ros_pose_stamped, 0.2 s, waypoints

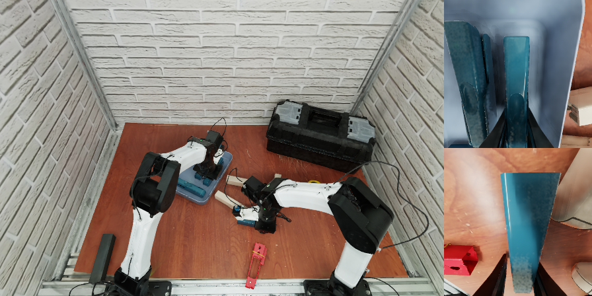R 213 -102 18, -1 -1 -100, 97 -23 -1, 35. L 429 91 23, 21 -11 -97, -46 -89 0, 25. Camera -137 61 877, 64 -2 -77, -1 -100 1
right_pose: {position: {x: 0.2128, y: -0.1020, z: 0.0176}, orientation: {x: 0.785, y: 0.619, z: -0.006, w: 0.001}}
right_gripper: {position: 0.0353}
left_pose: {position: {x: 0.4293, y: 0.0914, z: 0.0231}, orientation: {x: 0.964, y: -0.238, z: 0.114, w: 0.027}}
left_gripper: {position: 0.0249}

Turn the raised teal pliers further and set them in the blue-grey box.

right_pose: {position: {x: 0.2174, y: -0.0998, z: 0.0190}, orientation: {x: 0.787, y: 0.616, z: 0.003, w: 0.004}}
right_gripper: {position: 0.0000}
left_pose: {position: {x: 0.4319, y: 0.0867, z: 0.0165}, orientation: {x: 0.964, y: -0.237, z: 0.117, w: 0.032}}
left_gripper: {position: 0.0365}
